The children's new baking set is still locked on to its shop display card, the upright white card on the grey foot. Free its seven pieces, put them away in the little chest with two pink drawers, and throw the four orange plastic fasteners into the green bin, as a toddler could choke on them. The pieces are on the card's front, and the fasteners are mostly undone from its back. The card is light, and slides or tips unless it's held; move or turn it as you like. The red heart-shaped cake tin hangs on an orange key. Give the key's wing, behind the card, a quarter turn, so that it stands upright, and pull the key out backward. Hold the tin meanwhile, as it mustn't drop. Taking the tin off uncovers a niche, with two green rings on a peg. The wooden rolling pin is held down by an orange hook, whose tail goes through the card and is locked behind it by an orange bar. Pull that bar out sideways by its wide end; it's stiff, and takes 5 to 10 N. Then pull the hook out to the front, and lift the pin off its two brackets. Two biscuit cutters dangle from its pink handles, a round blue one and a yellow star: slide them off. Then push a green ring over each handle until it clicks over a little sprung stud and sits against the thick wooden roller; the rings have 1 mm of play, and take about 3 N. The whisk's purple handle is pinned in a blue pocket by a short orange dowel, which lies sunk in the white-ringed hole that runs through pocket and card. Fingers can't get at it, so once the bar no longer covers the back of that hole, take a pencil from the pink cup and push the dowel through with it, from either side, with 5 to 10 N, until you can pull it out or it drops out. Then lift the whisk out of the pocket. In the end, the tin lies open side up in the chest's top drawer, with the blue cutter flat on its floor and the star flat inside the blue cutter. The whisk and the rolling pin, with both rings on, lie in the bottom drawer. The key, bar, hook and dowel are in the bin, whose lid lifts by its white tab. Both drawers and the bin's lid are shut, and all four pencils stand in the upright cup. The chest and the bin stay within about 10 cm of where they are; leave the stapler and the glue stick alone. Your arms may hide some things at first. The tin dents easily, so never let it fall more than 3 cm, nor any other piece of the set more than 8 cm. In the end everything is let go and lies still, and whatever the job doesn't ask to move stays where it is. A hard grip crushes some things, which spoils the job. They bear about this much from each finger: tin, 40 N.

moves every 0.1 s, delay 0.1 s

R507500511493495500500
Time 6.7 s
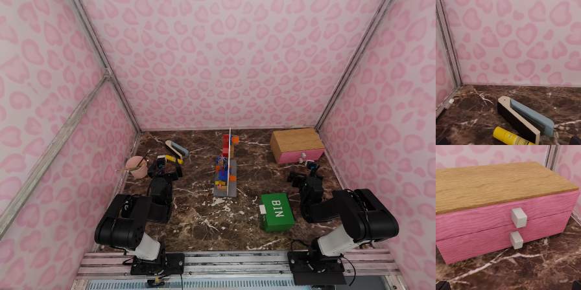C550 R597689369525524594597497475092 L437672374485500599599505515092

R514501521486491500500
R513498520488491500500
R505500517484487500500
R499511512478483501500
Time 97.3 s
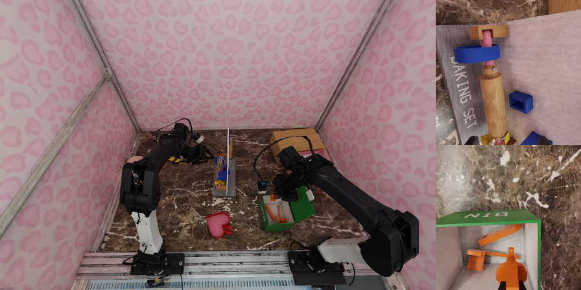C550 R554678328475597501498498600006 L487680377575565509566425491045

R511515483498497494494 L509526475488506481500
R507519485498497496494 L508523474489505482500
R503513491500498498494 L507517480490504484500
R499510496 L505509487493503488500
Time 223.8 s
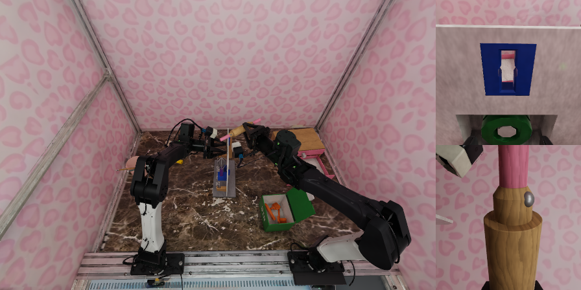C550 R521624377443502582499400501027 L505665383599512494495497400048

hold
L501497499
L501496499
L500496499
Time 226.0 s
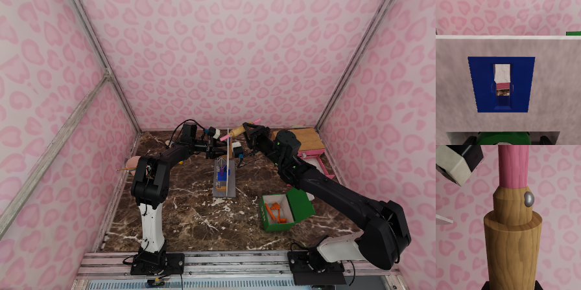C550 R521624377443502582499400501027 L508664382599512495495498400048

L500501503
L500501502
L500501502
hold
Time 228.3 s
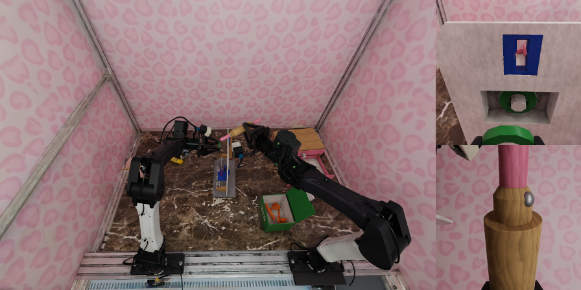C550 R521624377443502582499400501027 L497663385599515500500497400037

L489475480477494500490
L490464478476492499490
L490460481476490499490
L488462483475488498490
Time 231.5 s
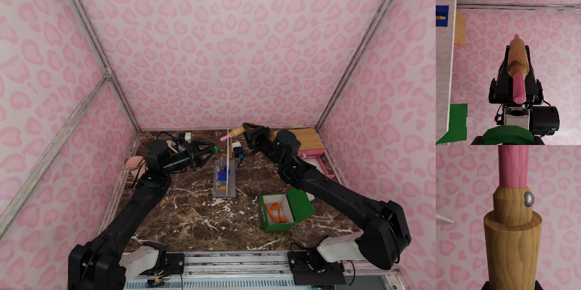C550 R521624377443502582499400501027 L493627354589504545502400505037

L501489503504499499490
L501489503504499499490
L500490502504499499490
L500493501503499499490
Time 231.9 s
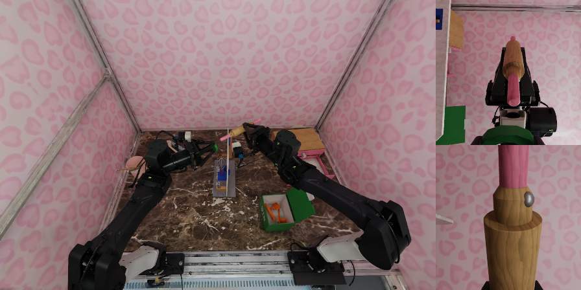C550 R521624377443502582499400501027 L493625355589502546501400504037

L500496501
hold
hold
hold
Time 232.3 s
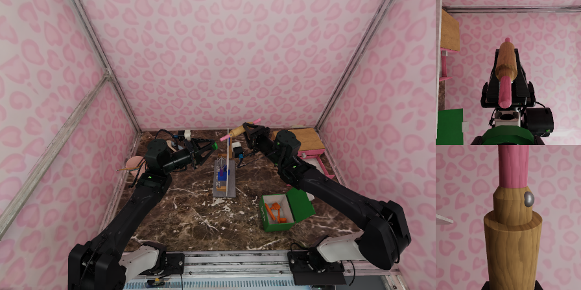C550 R521624377443502582499400501027 L493624355588501547500400501037

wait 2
L502501503500502500490
L504502506
L505502508500503500490
L505502507500504500490
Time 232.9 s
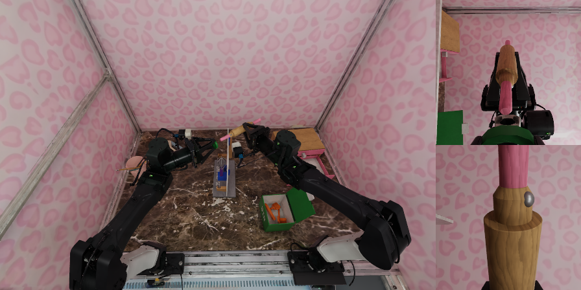C550 R521624377443502582499400501027 L494624357588501547500400502037

L505500505500504500490
L505499504501505500490
L504499502501505500490
L502499500501504500490
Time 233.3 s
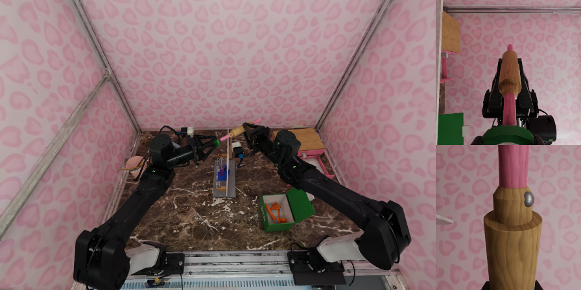C550 R521624377443502582499400501027 L495625360589501545500400502037

L501500498501503500490
L500499497
L500499497
L500500497
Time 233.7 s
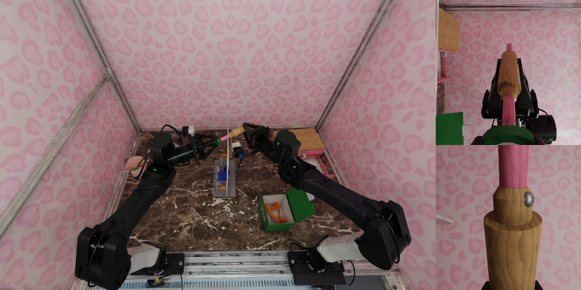C550 R521624377443502582499400501027 L496625360590501543500400502037

L501500497
hold
hold
hold
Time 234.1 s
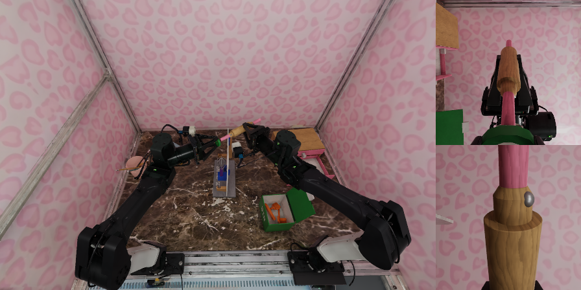C550 R521624377443502582499400501027 L496625360591501542500400502037

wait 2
R496500498
R491500495
R487500492
R487500491
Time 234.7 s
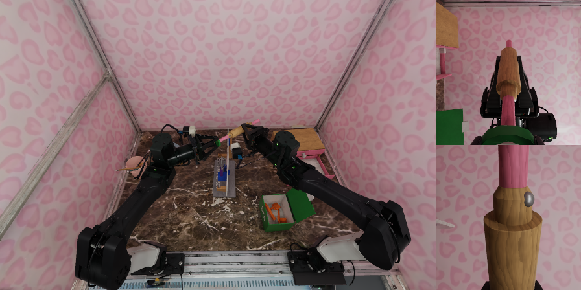C550 R519624376442502582499400501027 L496625360591501542500400502037

R487500492
R486500491
R484500490
R483498490
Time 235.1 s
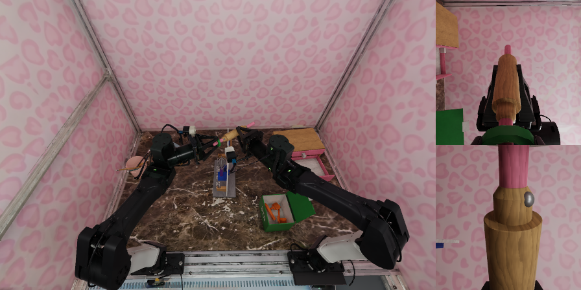C550 R514625372442502581499400502027 L496625359591501541500400501037

R484498490501499500490 L501501502
R485498491500496500490 L503501504
R485498491500493500490 L504501505
R482498489500491500490 L504502507
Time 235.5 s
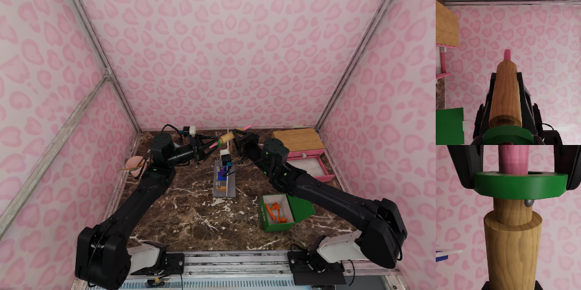C550 R511625370443502582499400502027 L496625359591501541500400502037

R480498487500490500490 L504501507
R481497486501490500490 L503500506
R479496484501489500490 L504499507500498499490
R476496482501487500490 L505499507
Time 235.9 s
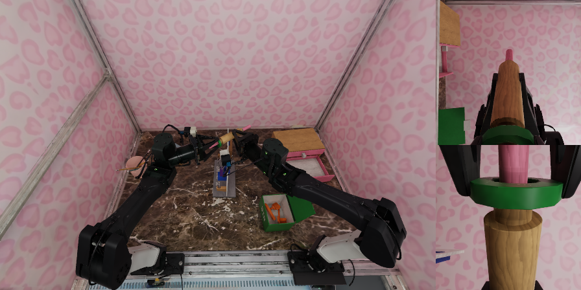C550 R511626370443503582499400502027 L497626360591502540501400503037

R474497480500486500490 L505499508
R475497480500486500490 L504499509
R477496482501487500490 L503498509
R477496482501487500490 L503498508
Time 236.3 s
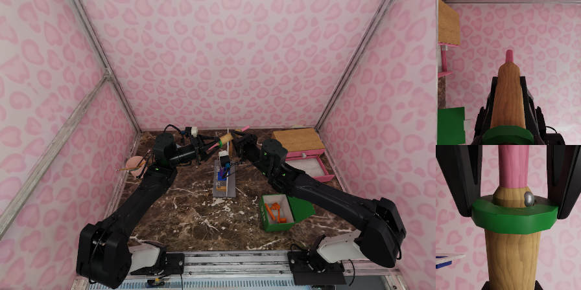C550 R510626369442503581498400502027 L498626360592502540501400502037

R477496482501486500490 L503498508
R477496482501486500490 L503498508
R477496482501486500490 L503498508
R477496482501486500490 L502498507
R477496482501486500490 L502498507
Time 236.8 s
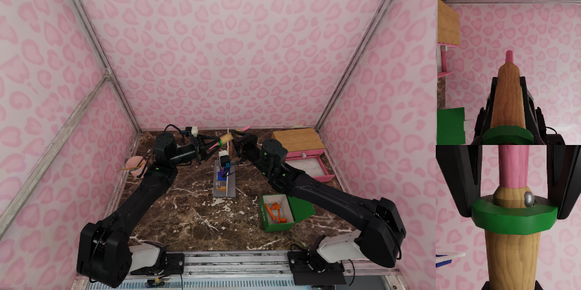C550 R510626369443503582498400502027 L498626360592502540501400502037

R477496482501486500490 L502498507
R489495492501493500490 L502496506
R501494502501500501490 L501495506501498499490
R500494502 L501494506
R499494500 L501495505501498499525
R498494500 L500495504501498499525
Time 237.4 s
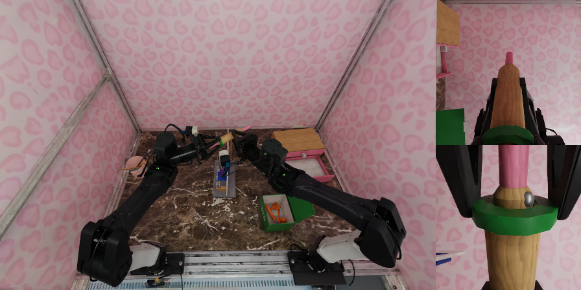C550 R510626369443503582498400502027 L498626361592502540501400502041

R498494500 L500496503501498499517
R502494503 L500498501
R504493504
R504493503
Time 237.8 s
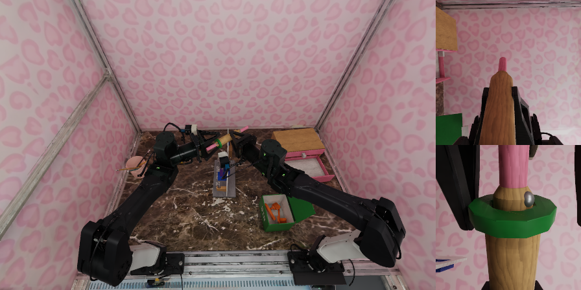C550 R509626368441503581498400503027 L498624362591500542500400500061

R506493505501503501490 L491501494
R507494506501503501490 L481501488
R506495505501503500490 L471501481
R506498504501503500490 L464503475
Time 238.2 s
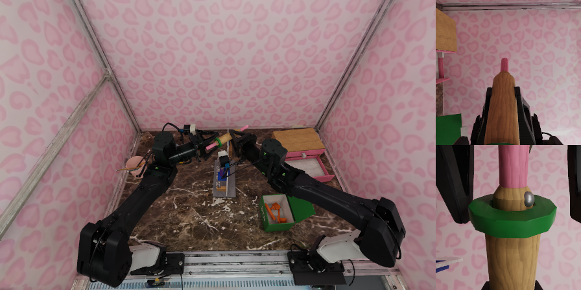C550 R509625368441502581499400502027 L496624361590499543499400500061

R505498504 L463506470498503501500
R505498504 L464511469496505501500
R505499504 L472513473495505501500
R512497517502504501490 L486514481499508504500
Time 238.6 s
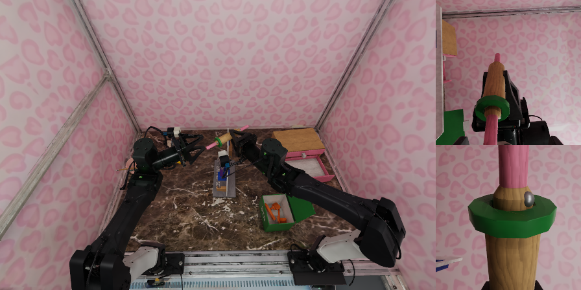C550 R509625369441502581499400502027 L482621355589497546499400496061

R519495529504506502490 L498513488505509507500
R520494533505505503490 L503512494507509508500
R518490533507504504490 L503510499511508509500
R515485532509502505490 L502506501514508510500
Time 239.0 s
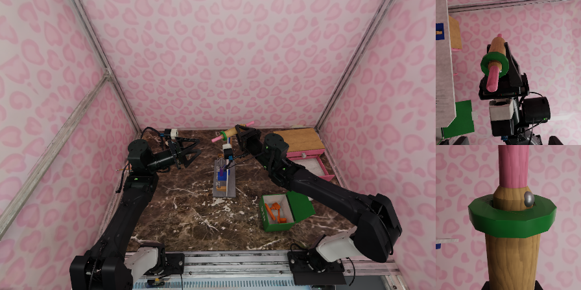C550 R515626378447502585499400502027 L481623353591500541503400492061

R513483528510501505490 L501504501515507509500
R515483530510502505490 L501505502516507509483
R516483531510502505490 L501507504516508509483
R514483529509502505490 L501507504515507509490
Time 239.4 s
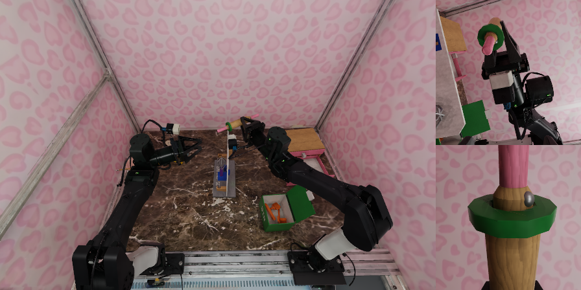C550 R521625389452496587501400496027 L482623355593501536510403477049

R516484530510502505490 L502509506516508509500
R516484530510502505490 L502510507517508509500
R515485528509501505490 L502510507515508508500
R509487517497497523490 L504514510517509508500
